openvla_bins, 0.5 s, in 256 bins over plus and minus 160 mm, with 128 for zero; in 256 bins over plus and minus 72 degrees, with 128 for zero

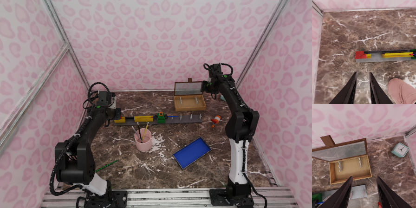R 329 -93 984, 5 10 99, 99 16 -6, 56. L -241 61 892, 1 11 99, 100 0 -1, 29. Camera 883, -1 -63 -77

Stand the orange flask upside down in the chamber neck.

175 210 137 87 139 160 153 202 131 67 162 152 149 76
